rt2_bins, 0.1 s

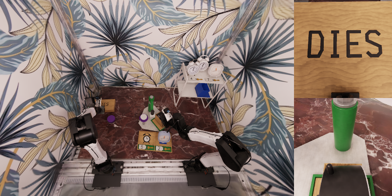R 327 -83 111, 72 50 -48, 59 -81 3, 42. L 427 440 57, 58 3 -82, 5 -100 0, 5. Camera -94 68 887, 62 -3 -79, -1 -100 3

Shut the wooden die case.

0 128 128 128 128 128 128 175 128 128 128 128 128 128 243
